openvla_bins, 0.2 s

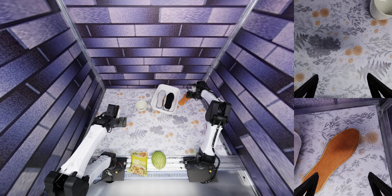R 463 -14 946, 7 16 98, 99 10 -9, 94. L -215 184 695, 0 26 97, 100 1 0, 93. Camera 798, 0 -64 -77

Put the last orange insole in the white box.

128 117 137 134 157 160 255 128 128 128 128 128 128 254
